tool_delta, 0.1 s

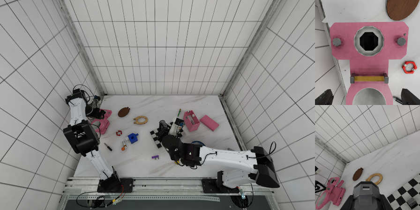R 31 603 363, -27 21 94, 80 59 10, 33. L -421 721 507, 5 97 25, 98 0 -20, 90. Camera 882, 0 76 64, 100 0 0

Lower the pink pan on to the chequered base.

R500500500500500500467 L502502508500500499501
